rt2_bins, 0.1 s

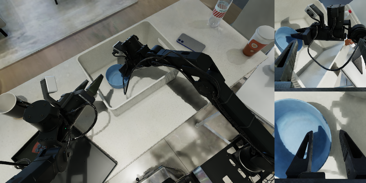R 581 -132 59, 54 22 -81, 35 -94 -2, 39. L 473 28 260, 56 -81 -16, -51 -49 71, 90. Camera 193 34 724, 34 -21 -92, -52 -85 0

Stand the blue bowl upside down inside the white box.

0 128 128 127 127 126 128 255 128 128 128 128 128 128 27
